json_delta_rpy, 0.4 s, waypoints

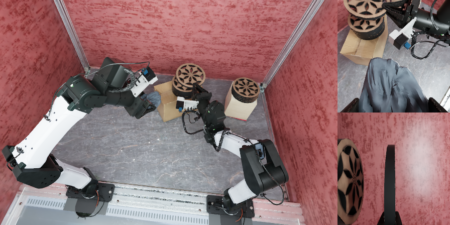R 426 -108 273, 91 40 14, -13 -5 99, 9. L 243 71 372, 46 -55 -69, -76 -65 1, 74. Camera -159 -31 904, 56 3 -83, 10 -99 3

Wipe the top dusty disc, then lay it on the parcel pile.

{"right": {"position": {"x": -0.4, "y": 3.0, "z": -28.9}, "rotation": {"roll": -2.0, "pitch": 4.4, "yaw": 1.0}, "grip": 0.00}, "left": {"position": {"x": -0.1, "y": -0.1, "z": 0.0}, "rotation": {"roll": 0.1, "pitch": 0.0, "yaw": 0.1}, "grip": 0.34}}
